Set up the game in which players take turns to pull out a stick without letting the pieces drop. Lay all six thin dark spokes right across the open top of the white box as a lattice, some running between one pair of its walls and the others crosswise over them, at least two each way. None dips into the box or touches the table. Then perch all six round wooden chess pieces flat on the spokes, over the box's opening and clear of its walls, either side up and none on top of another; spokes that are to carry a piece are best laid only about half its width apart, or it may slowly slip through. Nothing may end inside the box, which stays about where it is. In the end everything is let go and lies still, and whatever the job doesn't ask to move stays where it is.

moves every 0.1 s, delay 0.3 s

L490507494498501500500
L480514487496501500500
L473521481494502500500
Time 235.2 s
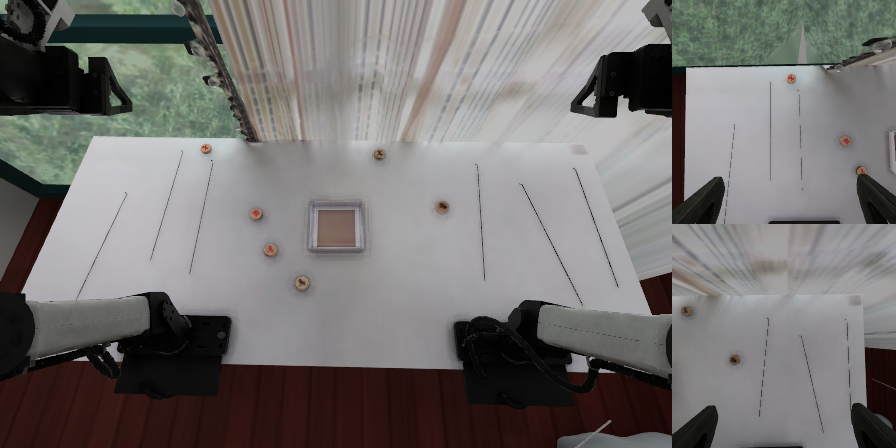C566 R593578329501589546600500498094 L416580331501589545600499499094

L474523478494505500500
L479519479495507500500
L481519478496508499460
L481520478496508499460
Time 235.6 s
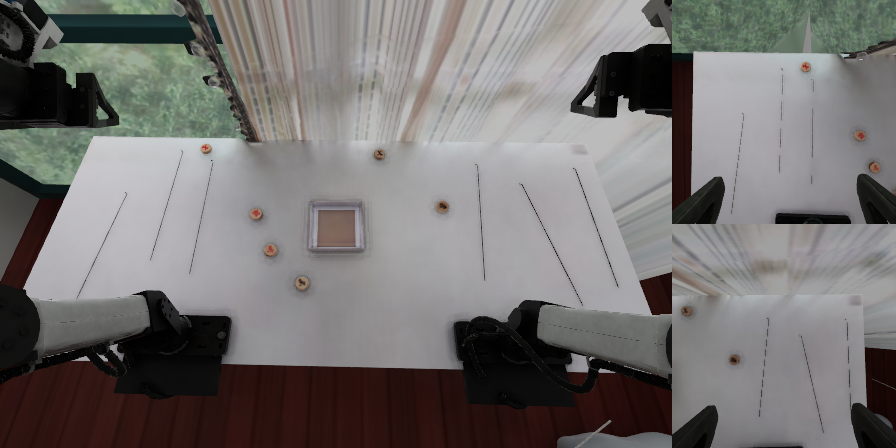C566 R593578329501589546600500498094 L408585327498592540600500503094

L481523478495508499460
L488516484498508499476
L488518487498508500486
L485522487498508499500
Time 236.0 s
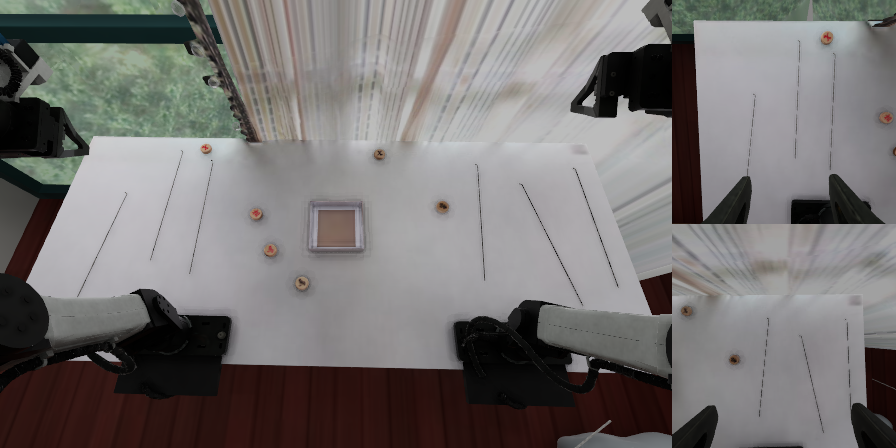C566 R593578329501589546600500498094 L398594320499595531600501502051

L481527485496507499500
L485521489497506499500
L486525491497507499500
L485530490496507499500
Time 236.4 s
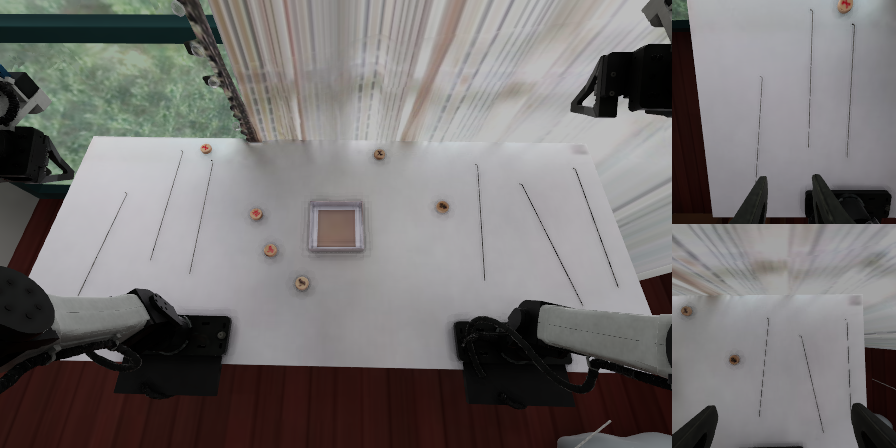C566 R593578329501589546600500498094 L391601314499597526600501499032

L481537487494506499500
L485529490495505500500
L485531491495505501500
L485533490494505502500
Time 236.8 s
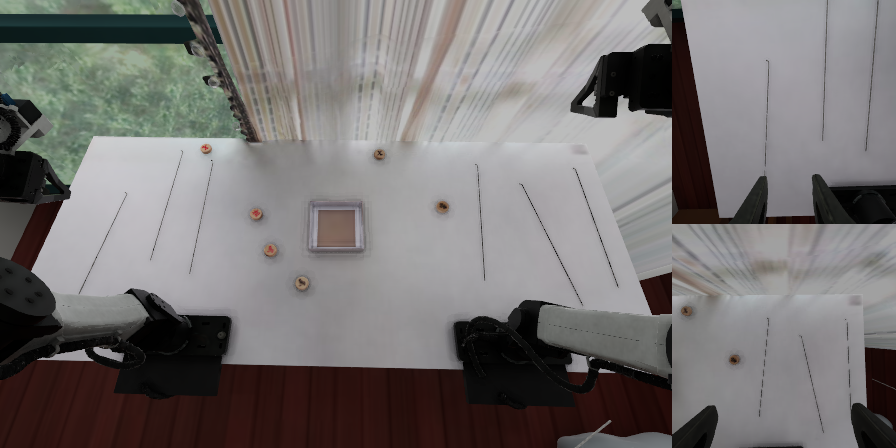C566 R593578329501589546600500498094 L386609310501598521600500496032

L483540487492504501500
L486533490493503501500
L487534491494504501500
L488536492494504502500
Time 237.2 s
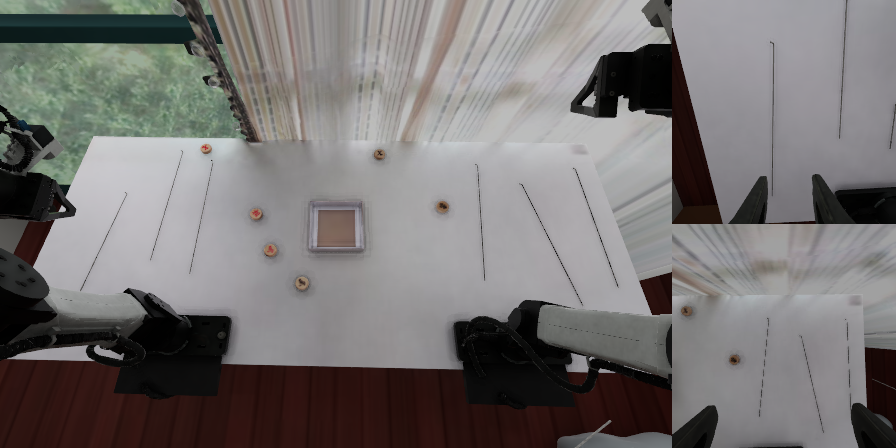C566 R593578329501589546600500498094 L381619307501599516600500493032

L489541490492503501500
L491543491492503501500
L492538493493503502500
L493531494494503502500
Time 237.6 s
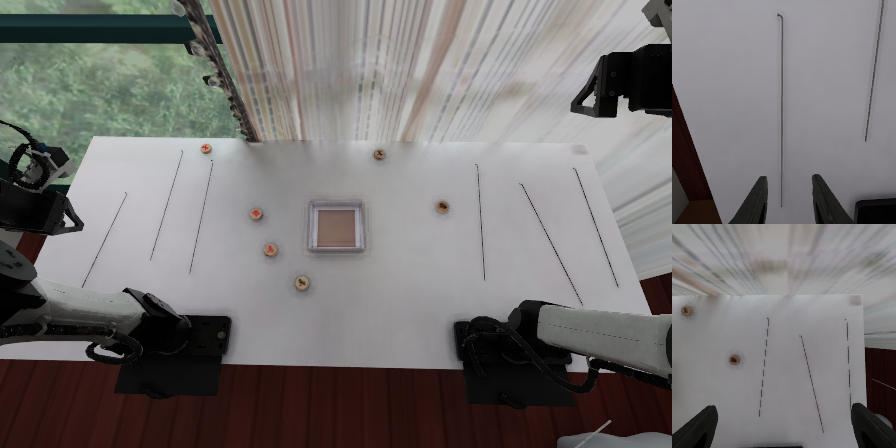C566 R593578329501589546600500498094 L377630305501599510600500490032

L495526495495502501500
L497522496496502501500
L500520495496502500500
L502516495497502499500
